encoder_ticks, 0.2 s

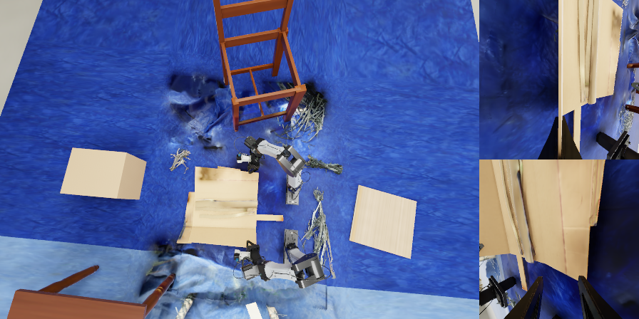R joints -38 110 62 -54 -37 -36, 279 -269 108, 24 58 -78, -2 -80 -60, 45. L joints 22 85 32 -26 40 7, 257 167 110, 38 -54 -75, 5 -80 60, 3. Camera 331 -47 1403, 2 -21 -98, -100 -9 0
1617,3298,2753,1431,1628,1635,45,2298,3013,2418,1750,2502,2128,3

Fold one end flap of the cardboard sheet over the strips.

1525,3449,2824,1384,1519,1490,60,2127,2899,2395,1750,2337,1981,0
